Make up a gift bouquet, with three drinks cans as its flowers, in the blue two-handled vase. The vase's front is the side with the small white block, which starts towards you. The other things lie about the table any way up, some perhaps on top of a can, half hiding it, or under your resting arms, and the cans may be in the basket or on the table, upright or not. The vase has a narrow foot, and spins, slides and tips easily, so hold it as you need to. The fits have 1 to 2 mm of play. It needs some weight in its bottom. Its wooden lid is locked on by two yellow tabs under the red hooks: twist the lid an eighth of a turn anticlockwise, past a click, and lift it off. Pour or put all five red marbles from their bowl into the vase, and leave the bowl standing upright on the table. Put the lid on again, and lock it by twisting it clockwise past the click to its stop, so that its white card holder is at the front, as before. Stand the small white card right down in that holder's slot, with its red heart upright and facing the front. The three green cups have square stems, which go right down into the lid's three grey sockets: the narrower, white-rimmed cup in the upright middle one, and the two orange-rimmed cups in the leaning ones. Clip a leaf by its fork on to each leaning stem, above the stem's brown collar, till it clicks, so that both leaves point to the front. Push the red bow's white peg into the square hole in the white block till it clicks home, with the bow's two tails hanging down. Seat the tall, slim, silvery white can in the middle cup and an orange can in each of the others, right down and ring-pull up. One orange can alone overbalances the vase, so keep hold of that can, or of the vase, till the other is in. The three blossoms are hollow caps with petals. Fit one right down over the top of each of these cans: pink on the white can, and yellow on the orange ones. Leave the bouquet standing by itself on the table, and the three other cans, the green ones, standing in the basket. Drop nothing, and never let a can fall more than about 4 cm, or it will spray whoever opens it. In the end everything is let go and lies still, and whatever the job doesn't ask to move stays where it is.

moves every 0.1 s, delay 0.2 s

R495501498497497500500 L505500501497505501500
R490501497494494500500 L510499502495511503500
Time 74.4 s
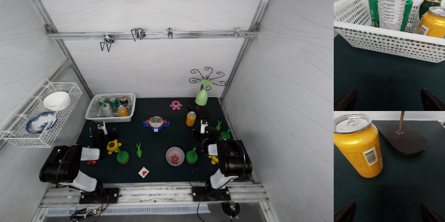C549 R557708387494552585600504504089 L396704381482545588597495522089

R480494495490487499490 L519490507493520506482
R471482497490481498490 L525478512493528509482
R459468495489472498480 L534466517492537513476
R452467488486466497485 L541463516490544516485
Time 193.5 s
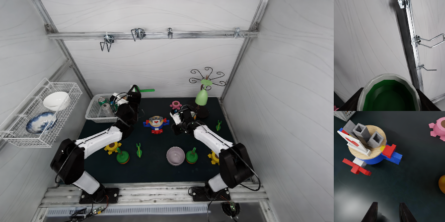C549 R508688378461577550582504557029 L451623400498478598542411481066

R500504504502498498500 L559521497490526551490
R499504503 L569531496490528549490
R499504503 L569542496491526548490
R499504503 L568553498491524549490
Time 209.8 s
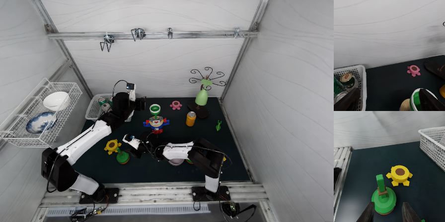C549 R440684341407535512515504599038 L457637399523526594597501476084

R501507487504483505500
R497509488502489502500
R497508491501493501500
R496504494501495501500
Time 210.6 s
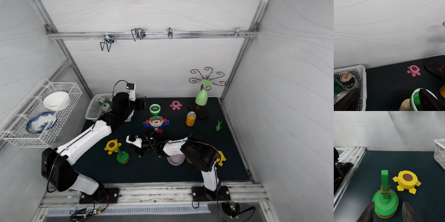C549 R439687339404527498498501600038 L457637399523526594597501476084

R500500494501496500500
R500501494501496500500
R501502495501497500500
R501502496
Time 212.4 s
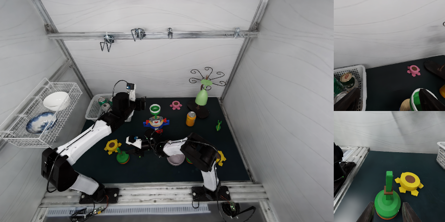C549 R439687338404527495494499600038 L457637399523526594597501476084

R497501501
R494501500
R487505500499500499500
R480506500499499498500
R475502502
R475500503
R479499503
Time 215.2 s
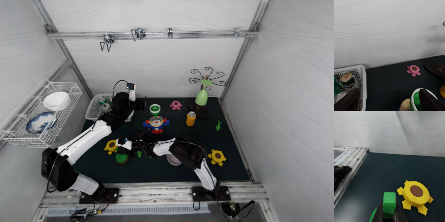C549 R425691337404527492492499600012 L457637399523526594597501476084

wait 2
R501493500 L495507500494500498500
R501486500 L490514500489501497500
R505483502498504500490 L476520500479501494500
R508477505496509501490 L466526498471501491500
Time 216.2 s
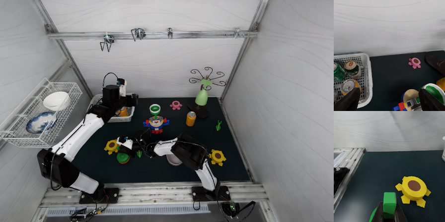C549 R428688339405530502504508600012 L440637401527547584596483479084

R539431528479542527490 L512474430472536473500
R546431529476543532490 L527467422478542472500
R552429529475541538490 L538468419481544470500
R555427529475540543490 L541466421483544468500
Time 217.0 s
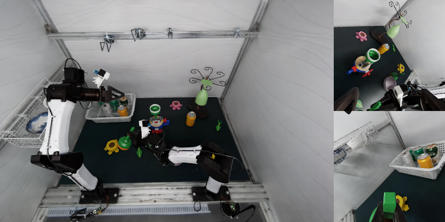C549 R451656355423499564549564560012 L445614371586539532550432447088

R561439518482525559490 L506493482491509488500
R561442516484523560490 L503496488494505493500
R558445515488521560490 L501497492496503495500
R555445514491520560490 L501498494497502496500
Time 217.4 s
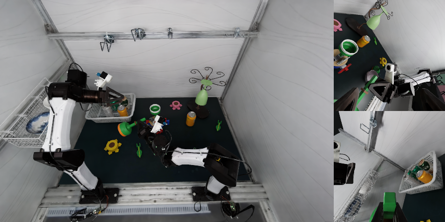C549 R466641362448482584522592533012 L447611365593531520536423448088

R547448512494517554490 L501499494497502497500
R540457510496515547490 L501499495497502497500
R529473508497511533490 L501499495497502497500
R519485507498508522490 L500499495497502497500
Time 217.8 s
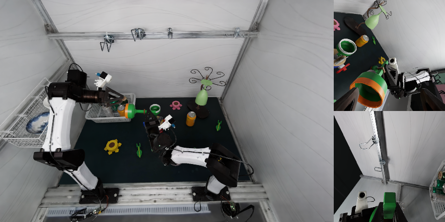C549 R479627367478470593478594525012 L448611365593530519536422448088

R512493504499504512490 L500500497498501498500
R507495501500502507490
R506495500500502504490
R505495500
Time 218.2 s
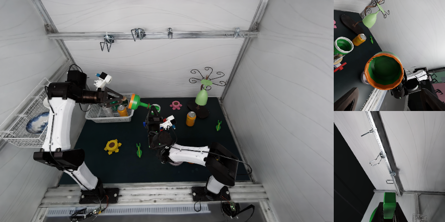C549 R482624368488470594464590524012 L448611364594528517533421449088

R504495500
R503495500
R502495500
R502496500
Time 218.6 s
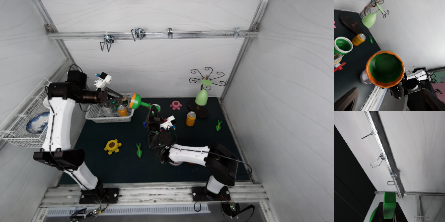C549 R483624368490470595463589525012 L448611364594528517533420449088

R502497500
hold
hold
L503500501
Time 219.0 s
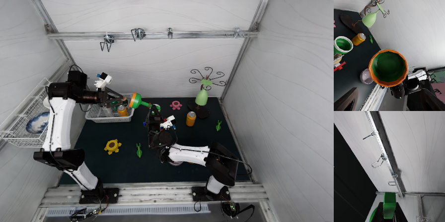C549 R483623368490469595462589525012 L448611364595528517533420450088

L505501502500501501500
L511502504499502501500
L515502505
L519503507499503501500
L519505509
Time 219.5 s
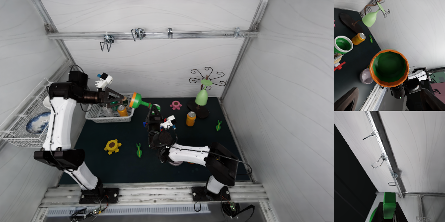C549 R483623369490469595462589525012 L449612364595528515532419450088

L514505507500501502500
L510506506
L505504505
L504503504500499503500
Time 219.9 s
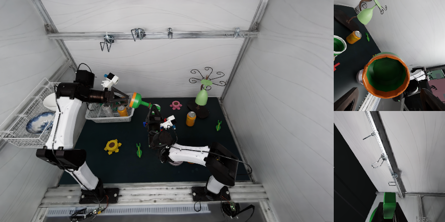C549 R483623369490469595462589525012 L454613365596527512529418450088

L503501502501499503500
L502500502
L502501502
L502501502
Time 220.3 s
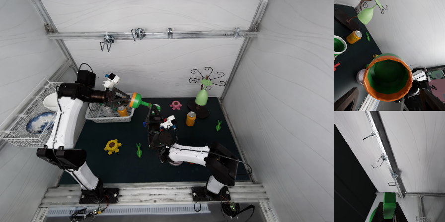C549 R483623369490469595462589525012 L455613365595528512530418451088

L504502503
L505502504501499501500
L507502506
L509502507
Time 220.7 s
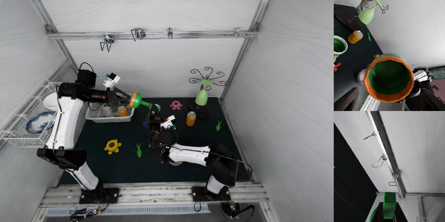C549 R483623368490469595462589525012 L456613366595529512531419450088

L511501505
L512500503503498500500
L509498501503498500500
L507496499504498500500
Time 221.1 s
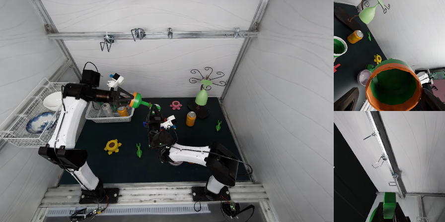C549 R484623369490469595463589525012 L459616368595530511531418452088

L506495500504498499500
L507497499503499499500
L506496498504499499500
L505495497504500500500
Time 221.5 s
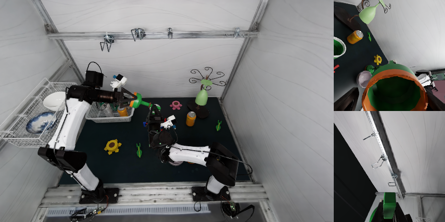C549 R484623369491469595463589525012 L462617368595530512532418453088

L504496496503500500500
L502495496503500500500
L501495496503500499500
L500494497504499499500
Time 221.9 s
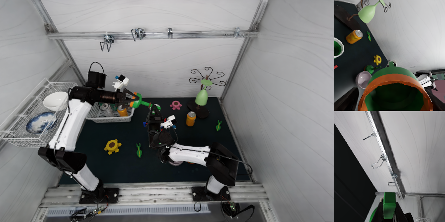C549 R484623369491469595463589525012 L464618368595530511532418453088

L499495497504499499500
L499493496504500499500
L499493496504500500500
L499494497503500500460
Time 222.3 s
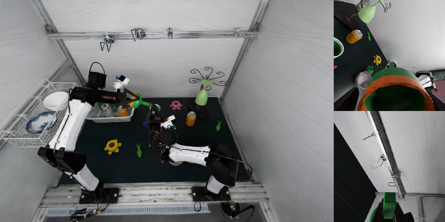C549 R484623369491469595463589525012 L464618368595530512532418453088

L499495497503500500460
L499498499502499500460
L500499500502500500460
L500499500501500500460
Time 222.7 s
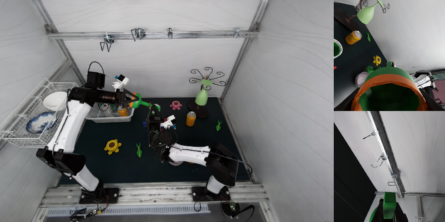C549 R483623369490469595463589525012 L464616367595530512532419451075

hold
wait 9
R501501500500500500519
R501501500500500500519
R500501500500500500515
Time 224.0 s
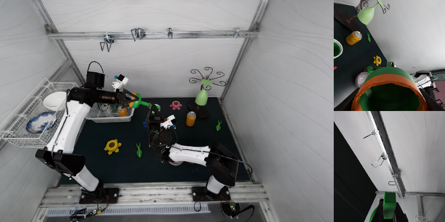C549 R483623369490469594462589525014 L464616367595530513532419451075

R497503500
R495505501499499496500
R495505501499499496500
R496506495499499495500
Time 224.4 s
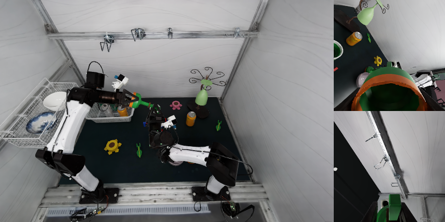C549 R485622368492468594459588526029 L464616367595530513532420449075

R497507489500499494500
R499509483500500494500 L498502502499499500490
R501507478500500496500 L496504504500498501490
R503507476500501497500 L488514509500494505490
R504508475500502497500 L480523513500490509490
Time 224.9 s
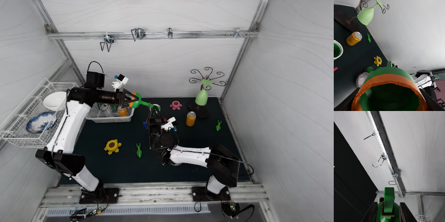C549 R484625364489469594463589525029 L464616367595530513532420450075

R502510480500503489500 L467539520499485515490
R500512486499504482500 L457550524498481520490
R501511498499506471500 L455557524496480524490
R501511507500508462500 L456561522494480527490
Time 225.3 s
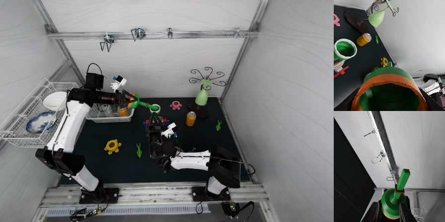C549 R484628358487470595469592525029 L457625373589539523545423455075

R501515515498510453500 L464561524492483526490
R500519520497511446500 L470562527489485525490
R501526522495510440500 L482560532488488519490
R501530522494508437500 L491560536487490515490
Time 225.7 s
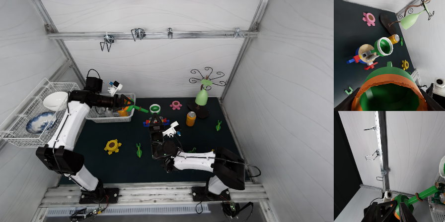C549 R486629361487476596504597525029 L447640381573559535568434468075

R504536523492506435500 L502549531490493510490
R505541523490504434500 L511536527494495506490
R509548522488502434505 L514524518498497503490
R512551521486500435505 L513519513
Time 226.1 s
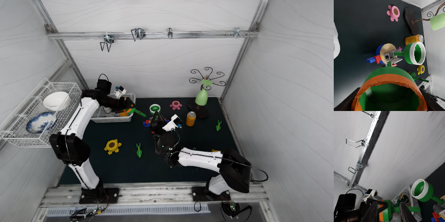C549 R489637368486490599558579516029 L447658391563571530577439482075

R518554520484498436505 L508515507499498501490
R522556518481497437500 L504517502497498501490
R527558515478494439500 L501516499496498502490
R530558512476493441500 L499515499496498502490
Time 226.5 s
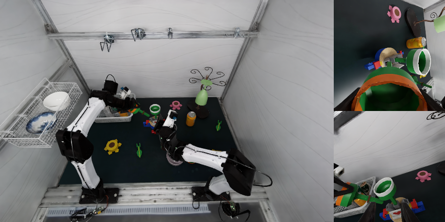C549 R495653375488513598594533507035 L451660394563571532577439481075

R535557508473490445500 L499513498497499502490
R537558504470488447500 L498513499497499502490
R540559498465485451506 L498513498497499502490
R541561494461483453506 L498512498497499502490
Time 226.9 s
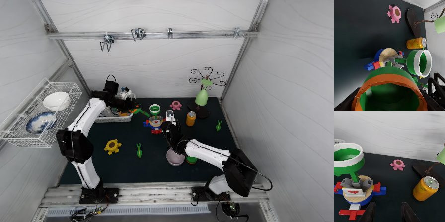C549 R507670379498541591598481511035 L451661394563571532577439482075

R540562487456479458500 L498510498497499502490
R539561481452477462500 L499505499
R534554476449473471500 L500503499
R529548473448471479500 L500503499
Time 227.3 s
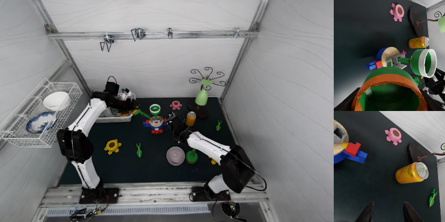C549 R521687378510571570580452537041 L450663394562572531578440483075

R518539475448467490500 L500503499
R509532477449465499500 L500502499
R494523486455463509500 L500502499
R484517493460462517500
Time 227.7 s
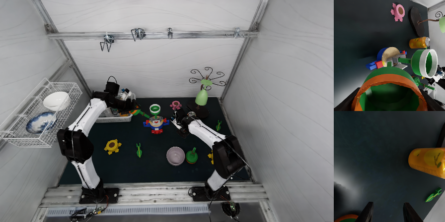C549 R530698375510594532560469574041 L451664394562573531579440484075

R474510502470463524500
R468505510477465529500
R465501514485468530500
R463499518491471530500
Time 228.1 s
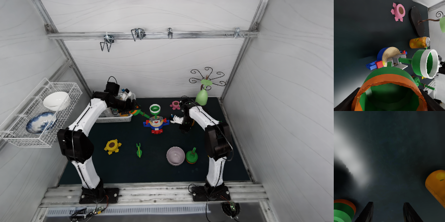C549 R525700381486599504535501594041 L451664394561573531579440484075

R465498517496474528500
R467497517499477526500
R470497516501480524500
R472497516503482522500
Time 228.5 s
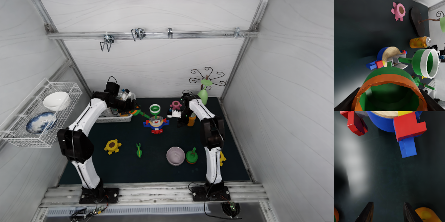C549 R516698391461592497510507599041 L451664394561573530579440484075

R476499512502485519500
R480501510502487516500
R485504506500490512500
R490506503498493509500
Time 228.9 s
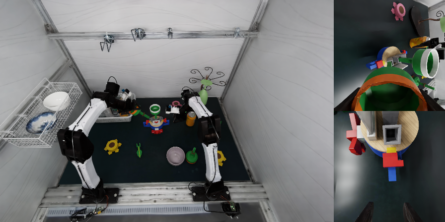C549 R509695399446584498494499600041 L450664393561573530579440484075

R494507499496496506500
R496508496495497504500
R497509495494498503500
R498510495494499503500
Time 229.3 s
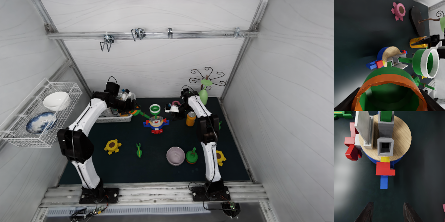C549 R507694401442581498489495599041 L450664393561573530579440484075

R498510495494499503500
R498511494494499502500
R499510495494499502500
R499506496496499501500
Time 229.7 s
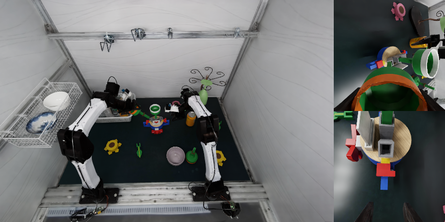C549 R507695400440580496489497599041 L450664393561573530579440484075

hold
R500497499
R500497501
R500498501
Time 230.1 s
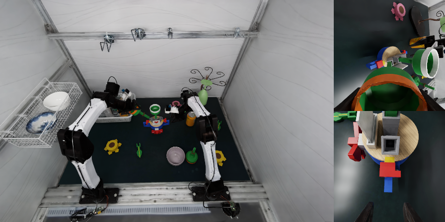C549 R506697399440579492488501599041 L450664393561573530579440484075

R500498501
hold
hold
R496501500501501499500
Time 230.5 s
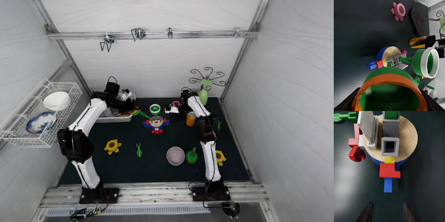C549 R506697399440579492488501599041 L450664393561573530579440484075

R492504501502502498500
R488508501503502498500
R486511501503503498500
R482511500504503498500
R482509501505503498500
R487501503506503498500
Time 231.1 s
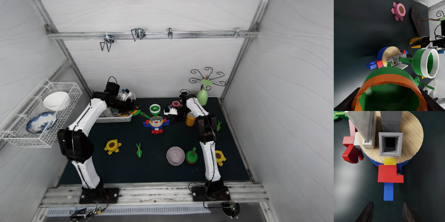C549 R503703398440579491489503599041 L450664393561573530579440484075

R490497503506502498500
R492495502505502498500
R494494501505502498500
R495497500504501498500
